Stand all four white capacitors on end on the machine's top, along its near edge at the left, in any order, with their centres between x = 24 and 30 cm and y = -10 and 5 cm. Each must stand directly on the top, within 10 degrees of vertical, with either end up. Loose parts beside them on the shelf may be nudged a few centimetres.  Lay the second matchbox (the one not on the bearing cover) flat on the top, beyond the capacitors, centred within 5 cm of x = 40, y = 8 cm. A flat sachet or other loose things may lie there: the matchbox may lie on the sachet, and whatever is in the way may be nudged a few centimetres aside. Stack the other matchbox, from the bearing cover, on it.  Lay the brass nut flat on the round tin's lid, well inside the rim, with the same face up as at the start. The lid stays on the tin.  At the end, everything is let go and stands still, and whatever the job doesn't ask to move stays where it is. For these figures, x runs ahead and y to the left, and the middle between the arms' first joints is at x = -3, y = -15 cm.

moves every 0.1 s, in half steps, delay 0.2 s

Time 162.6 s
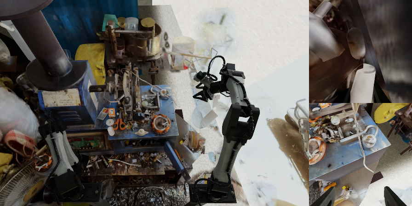C555 R551694409428564527535500594068 L386799348487586549528456585030

L509504495498502498504
L509504495
L509504495
L509504495
L509504495
L509504495
L509504495
L509504495
L509504495
L509504495
L507504495
L507504495
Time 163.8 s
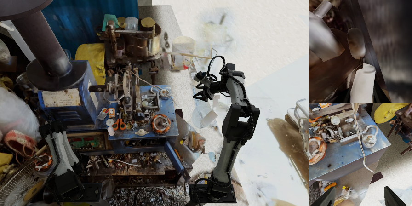C555 R551694409428564527535500594068 L386799348487586549528456585030

L507504495
L495486486493494493500
L486468479489486489500
L485448463480478482500
L486430455478472478500
L490426453471488491500
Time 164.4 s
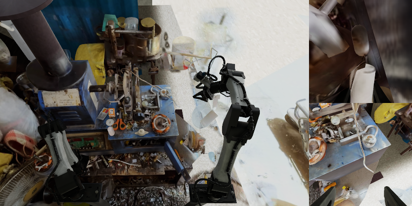C555 R551694409428564527535500594068 L386797345489589544524459588030

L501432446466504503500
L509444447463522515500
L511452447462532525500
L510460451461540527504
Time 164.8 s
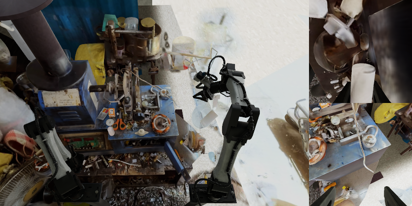C555 R551694409428564527535500594068 L384785341489594534519469593027

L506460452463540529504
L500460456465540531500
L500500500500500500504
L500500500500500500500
